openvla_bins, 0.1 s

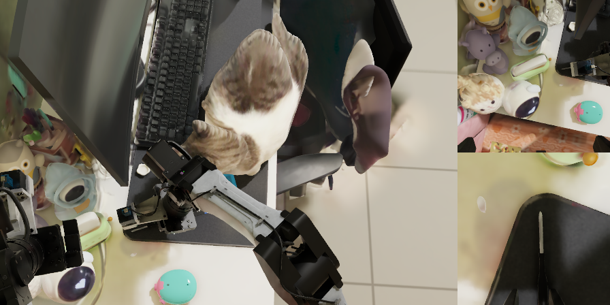R -139 146 1121, -38 47 80, -30 -88 38, 26. L -286 136 817, -7 -4 100, 99 -16 6, 95. Camera 1101, 0 -44 -90

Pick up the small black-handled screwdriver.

128 128 128 129 128 128 70 128 128 128 128 128 128 255
